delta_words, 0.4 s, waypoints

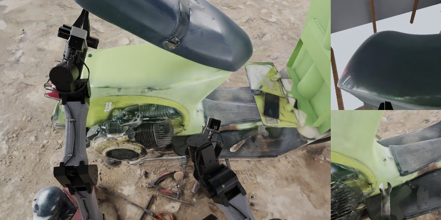R 150 686 378, 15 46 88, 96 13 -23, 9. L -197 338 561, 34 -79 51, 91 41 2, 0. Camera 965, 2 82 58, 100 -3 0

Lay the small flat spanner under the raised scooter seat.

R left 120 up 107 away 17 tipaway 5 ccw 23 tipright 5 close 5 L right 12 down 3 tipnear 1 cw 2 tipleft 2
